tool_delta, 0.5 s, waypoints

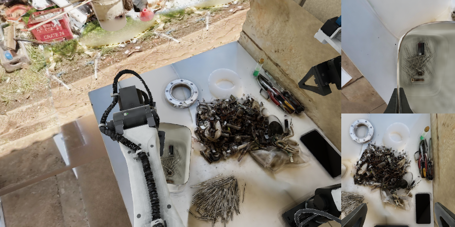R 367 399 341, -21 88 43, 91 1 42, 94. L -66 572 224, 2 98 20, 99 0 -10, 2. Camera 713, 0 86 51, 100 0 0

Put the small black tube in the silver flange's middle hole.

R501456519504498467449 L509500465501502494558
